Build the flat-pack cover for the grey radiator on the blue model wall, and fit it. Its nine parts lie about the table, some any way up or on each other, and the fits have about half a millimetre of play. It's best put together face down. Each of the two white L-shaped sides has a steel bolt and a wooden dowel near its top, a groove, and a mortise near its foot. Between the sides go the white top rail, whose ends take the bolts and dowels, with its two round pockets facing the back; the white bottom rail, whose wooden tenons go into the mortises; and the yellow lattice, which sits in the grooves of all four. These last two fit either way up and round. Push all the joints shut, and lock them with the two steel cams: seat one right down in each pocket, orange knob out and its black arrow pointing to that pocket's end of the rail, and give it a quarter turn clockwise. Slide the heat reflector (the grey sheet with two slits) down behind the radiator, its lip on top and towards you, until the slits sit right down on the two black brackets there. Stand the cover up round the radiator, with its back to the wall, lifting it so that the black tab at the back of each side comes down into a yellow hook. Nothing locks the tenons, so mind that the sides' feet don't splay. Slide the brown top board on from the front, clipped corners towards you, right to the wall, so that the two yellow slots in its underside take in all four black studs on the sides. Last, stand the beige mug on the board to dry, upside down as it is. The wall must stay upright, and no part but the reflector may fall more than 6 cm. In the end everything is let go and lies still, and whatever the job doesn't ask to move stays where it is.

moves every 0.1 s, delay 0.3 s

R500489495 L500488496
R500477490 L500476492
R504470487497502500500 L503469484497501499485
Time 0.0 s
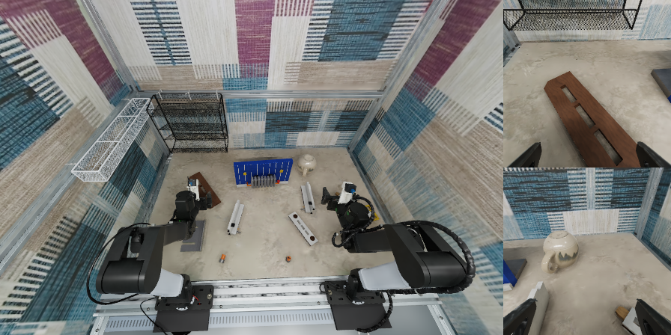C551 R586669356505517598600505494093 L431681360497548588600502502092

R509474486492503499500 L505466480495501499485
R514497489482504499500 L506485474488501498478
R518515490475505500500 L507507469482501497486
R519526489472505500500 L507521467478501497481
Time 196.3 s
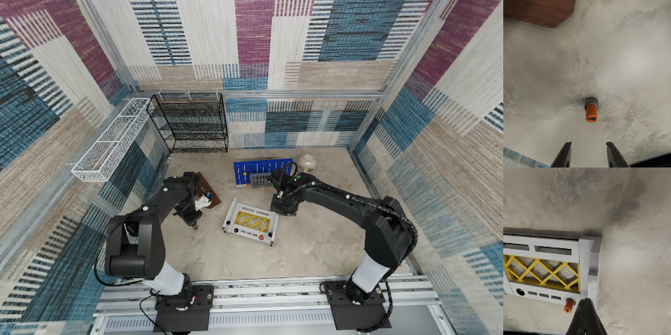C551 R520679331481598505594519472000 L427685323487599489575503434035

hold
hold
hold
hold
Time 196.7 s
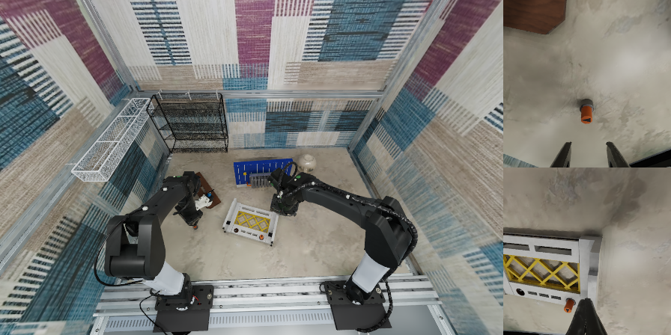C551 R520679331481598505594519472000 L429684323490599489574500433035

L497508500500497501500
L495515500500496501500
L496515500501496501500
L497517500501497501500
L499516502502497501500
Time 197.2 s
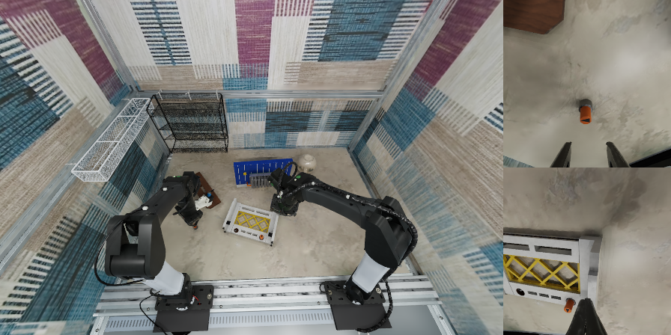C551 R520679331481598505594519472000 L428685323491599488575499434035

L499516503502497501500
L499516502501497501500
L499512502502498501500
L499512501
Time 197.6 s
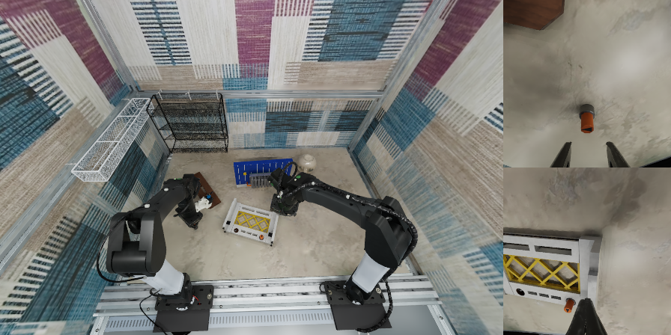C551 R520679331481598505594519472000 L428689323491599487576498435035

L498512501
L499513501
L499511501
L499508500
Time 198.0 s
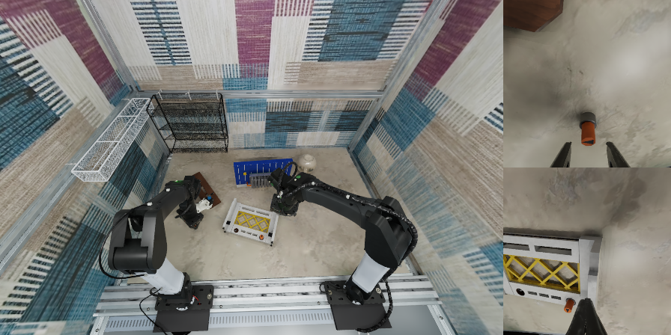C551 R520679331481598505594519472000 L428692323491599487576499435035

L499505500
L499504500
L499504499
L499504499
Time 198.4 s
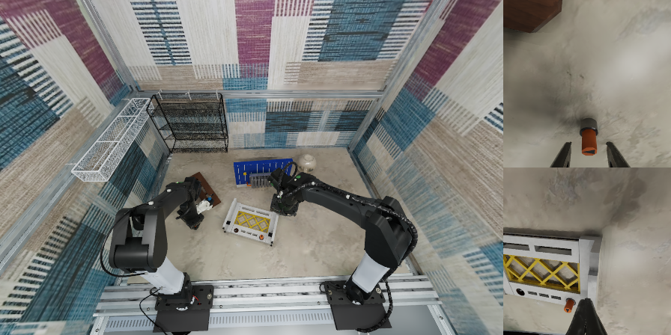C551 R520679331481598505594519472000 L428694323491599488576499435035

L499503499
L499502501500499501465
L499501501500499501465
L499500500500499501484
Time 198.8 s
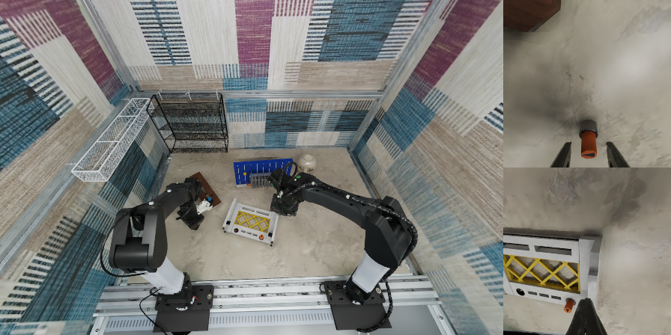C551 R520679331481598505594519472000 L428695323491599488576499436035

L499500500500500501487
L500500500500500500487
L500500500500500500487
hold
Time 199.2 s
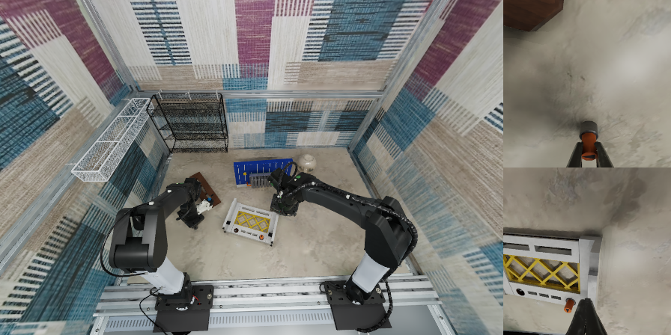C551 R520679331481598505594519472000 L428695323491599488577499436013

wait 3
R501504500 L501487499
R501508499 L502474499
R501511499 L508464498501499501490
R503515498 L513458498504498501490
R504516496 L521461494506497501490
R504516496 L527467491507495501490
R504515497 L527474491507494501490
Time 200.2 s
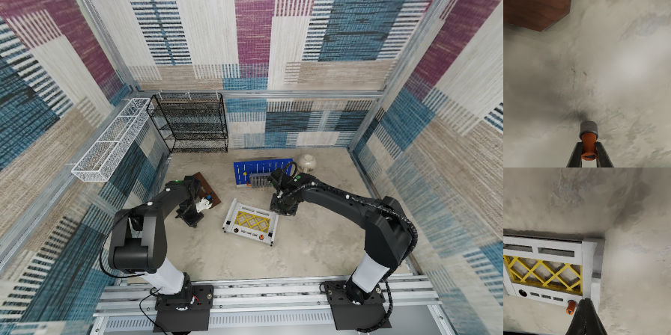C551 R520679331480598506594521472000 L429689324490599489578501438013

R505515498499501499500 L526478493507493501490
R505513498 L525481493508492500490
R505511498 L526482494509491500490
R504508498 L528483493510491499490
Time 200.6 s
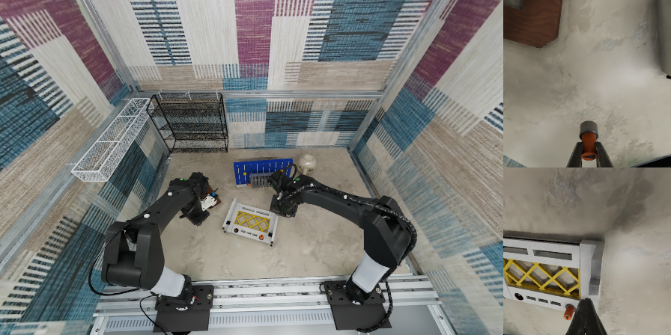C551 R520682331480598506594521473000 L437682322490599496580506440013

R505508497 L529485492510490498490
R505508497 L528487492509490498490
R506508497 L527488495510490497490
R505506497 L526489497510490496490
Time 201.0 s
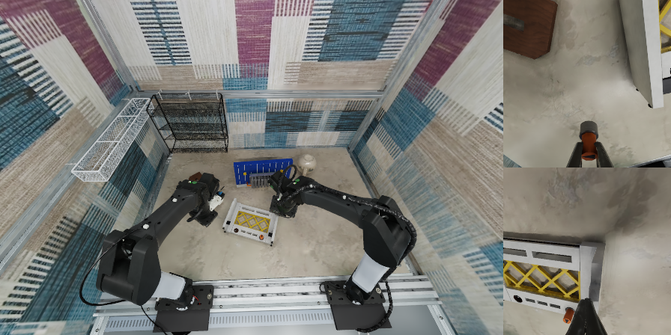C551 R520683331480598507594521473000 L446678321490599503583510444013

R503505497 L525489498510490495490
R503504497 L527489499511490494490
R503504497 L529489499512491493490
R503504497 L531490499512491492490
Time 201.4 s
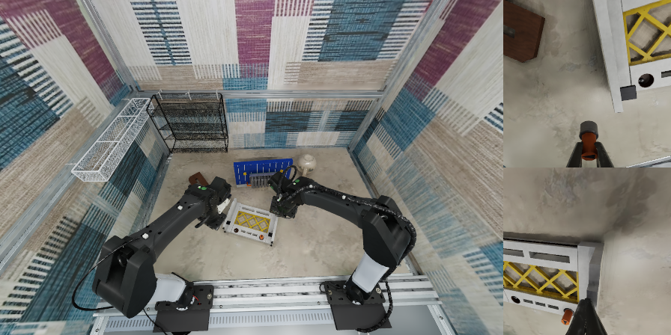C551 R520683331480598507594521473000 L454676319491599508586512451013

R503504497 L532491500512490491490
R503504497 L532493501511490491490
R503504497 L531494502510490490490
R503504497 L530495502510491490490
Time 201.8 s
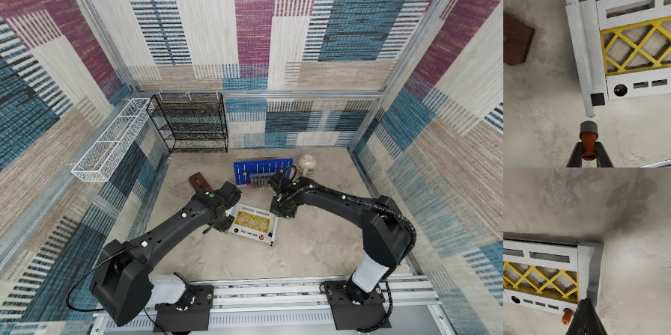C551 R520684331480598507594521473000 L465675316496599516590510458013

R503504497 L529497503510491489490
R503504497 L524505504509492490490
R503504497 L519512505508493491490
R503504497 L511515508507495493490
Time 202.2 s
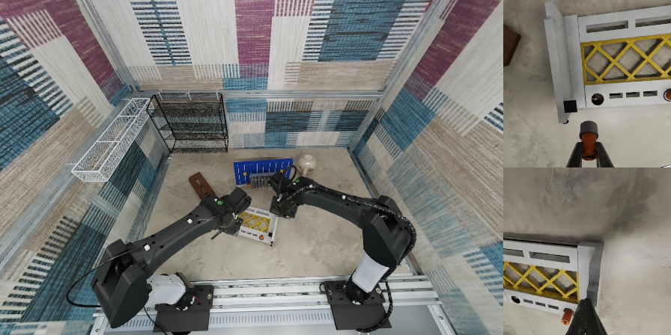C551 R520684331480598507594521473000 L473676315501598521594507465013

R503504497 L507514510507497494490
R503504497 L506509511506499495490
R503504497 L505507511506500496490
R503504497 L504506511505500497490
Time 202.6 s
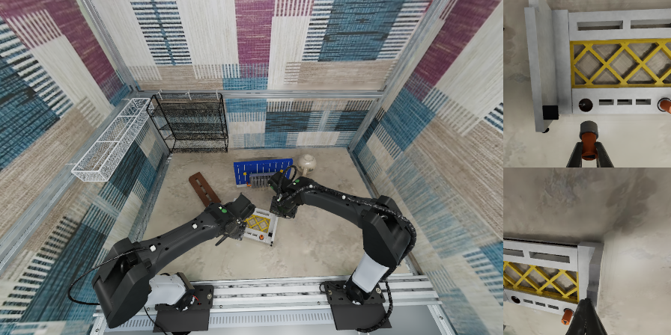C551 R520684331480598507594521473000 L475682314503597523595504470013

R503504497 L502506510504500497490
R503504497 L502504509504500498490
R503504497 L502503508504501498490
R503504497 L502503508504502498490
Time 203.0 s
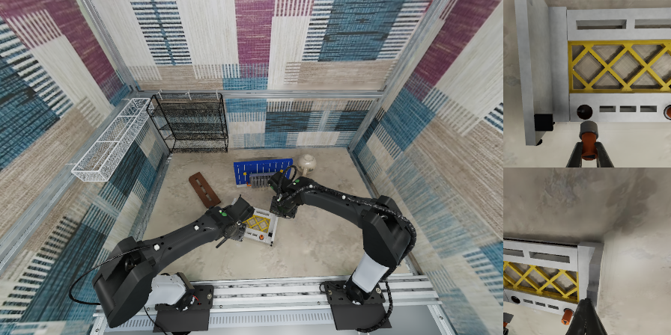C551 R520684331480598507594521472000 L475686315505597525596502472013

R503504497 L500504508503502498490
R503504497 L500503508503502498490
R503504497 L503500507503502498490
R503504497 L505498506503502498490
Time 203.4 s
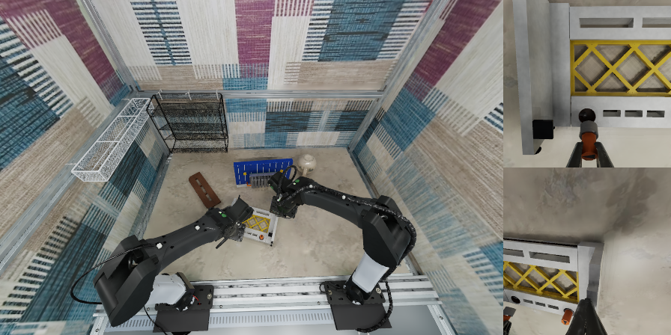C551 R520684331480598507594521472000 L474688315505597526596502473013

R503504497 L505497505503502498490
R503504497 L505497505503502498490
R503504497 L505497505503502498490
R503504497 L504497504502502498490
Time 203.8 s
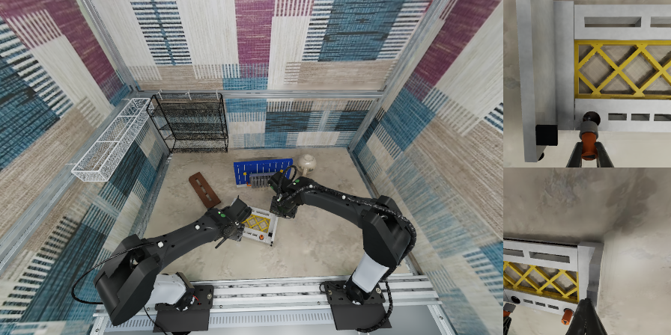C551 R520684331480598507594521472000 L474689316505596526596502473013

R503504497 L503498502
R503504497 L502498501
R503504497
R503504497
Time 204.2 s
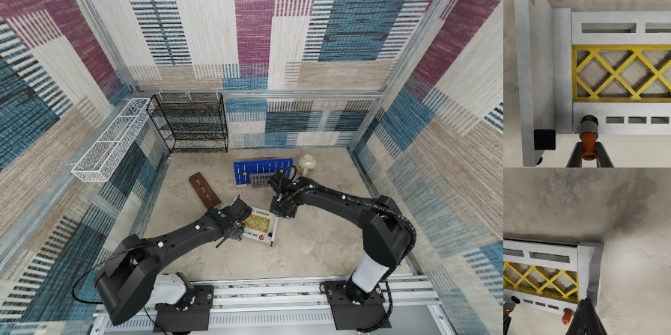C551 R520684331480598507594521472000 L475689317506596528596502472013

R503504497
R503504497 L500501500
R503504497 L500504501
R503504497 L500505501501500500490
R503504497 L500505502
R503504497 L500504502
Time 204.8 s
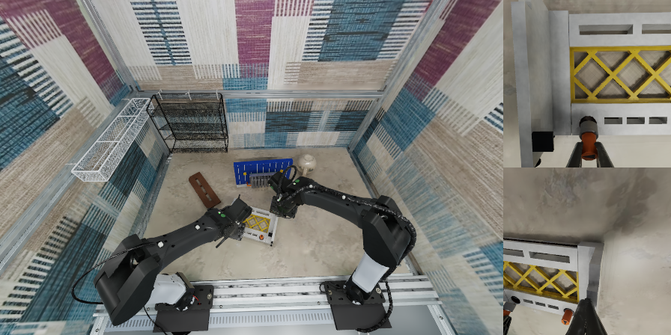C551 R520684331480598507594521472000 L475689317507596528596501471013

R503504497 L499504502
R503504497 L499505501
R503504497 L498506500
R503504497 L498505500
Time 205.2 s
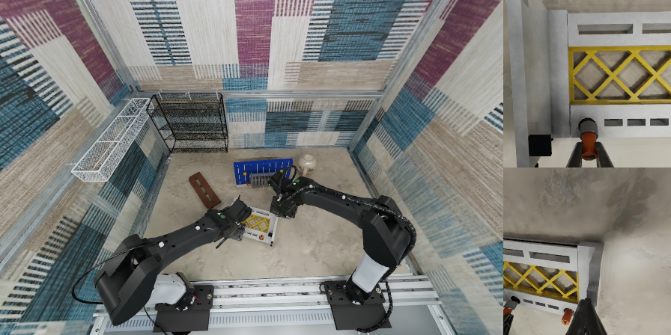C551 R520684331480598507594521472000 L475690317508596529596501471013

R503504497 L499504501
R503504497 L499504500
R503504497 L500504498
R503504497 L499504497
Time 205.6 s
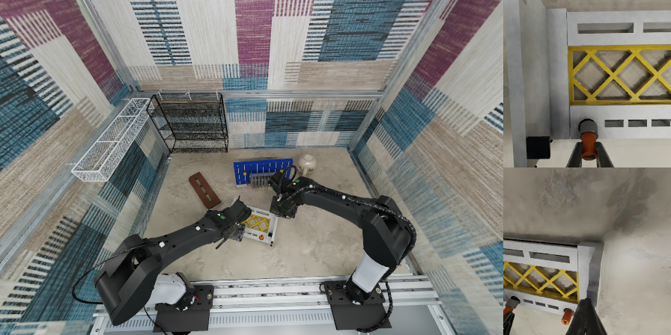C551 R520684331480598507594521472000 L475691317508595529596501471013

R503504497 L499503496
R503504497 L499503497
R503504497 L499502497
R503504497 L499501497
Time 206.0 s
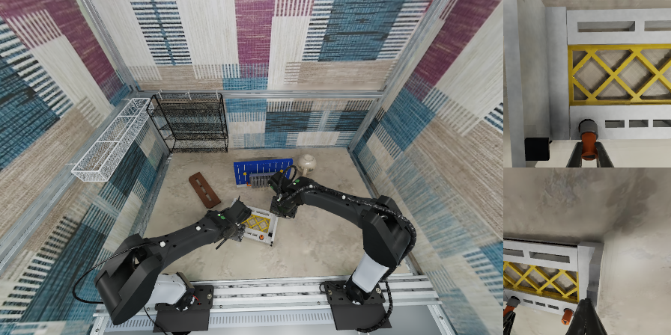C551 R520684331480598507594521472000 L475691317508596528596501471013

R503504497 L499501496
R503504497 L499501496
R503504497 L499501496
R503504497 L499502496
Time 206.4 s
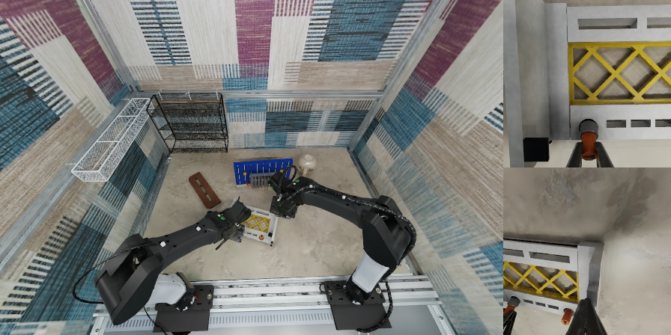C551 R520684331480598507594521472000 L475692317508596529596501471013

R503504497 L499503496
R503504497 L498503497497499501490
R503504497 L498503498494499501490
R503504497 L498503498492499502490
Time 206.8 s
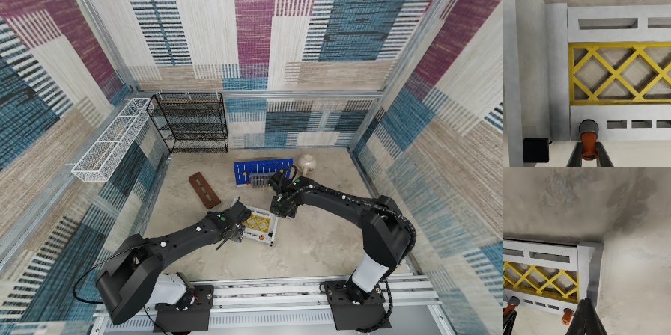C551 R520684331480598507594521472000 L475692317508595529596501471013

R503504497 L500503498489500503490
R503504497 L499504498487500503490
R503504497 L500504498487500503490
R503504497 L499505498487500503490
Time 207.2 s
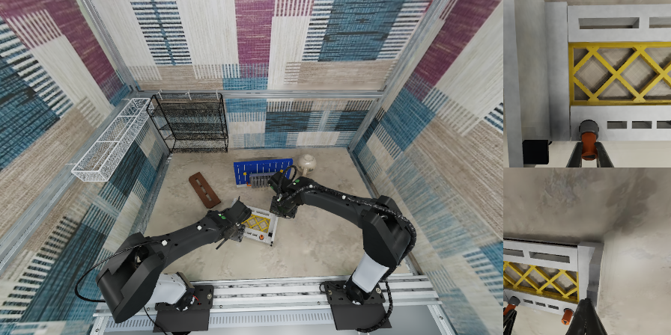C551 R520684331480598507594521472000 L475692317507596527596501471013

R503504497 L499505498487501503490
R503504497 L499505498487501502490
R503504497 L499506498486501502490
R503504497 L499506498486500503490
